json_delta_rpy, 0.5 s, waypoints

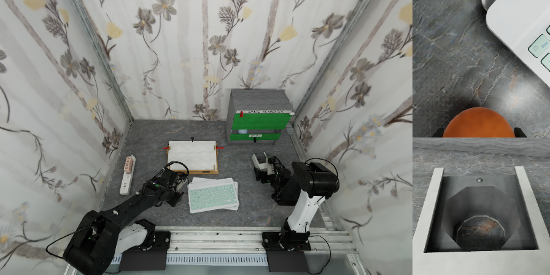R 363 -285 16, 88 17 -45, 19 -98 0, 94. L 193 200 29, 26 -21 -94, -62 -79 1, 50. Camera -107 61 878, 63 -1 -78, 0 -100 2

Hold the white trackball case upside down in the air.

{"right": {"position": {"x": 5.5, "y": -0.3, "z": 20.5}, "rotation": {"roll": 0.9, "pitch": -5.0, "yaw": 0.0}, "grip": 1.00}, "left": {"rotation": {"roll": 0.0, "pitch": 0.1, "yaw": 0.0}, "grip": 0.49}}
